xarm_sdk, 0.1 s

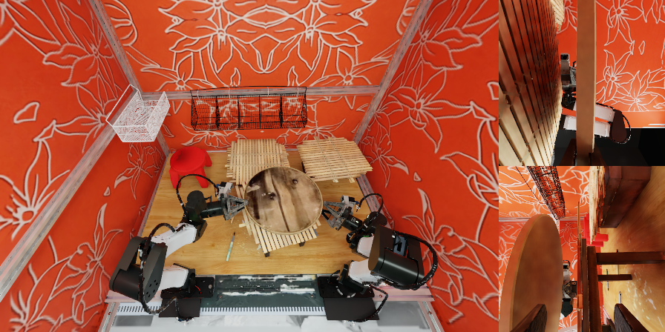R 258 -250 157, 61 79 -1, -1 0 -100, 58. L 243 73 228, 18 -98 0, 0 0 100, 9. Camera -159 35 909, 66 2 -75, 0 -100 -3
right.set_servo_cartesian([258.3, -250.4, 157.1, -90.3, 0.6, -37.8])
right.set_gripper_position(529)
left.set_servo_cartesian([243.3, 73.3, 228.0, 89.7, -0.1, 10.2])
left.set_gripper_position(86)

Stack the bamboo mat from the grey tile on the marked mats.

right.set_servo_cartesian([263.2, -247.2, 160.3, -89.9, -0.4, -37.1])
right.set_gripper_position(519)
left.set_servo_cartesian([251.5, 86.7, 226.2, 89.7, -0.2, 12.9])
left.set_gripper_position(0)
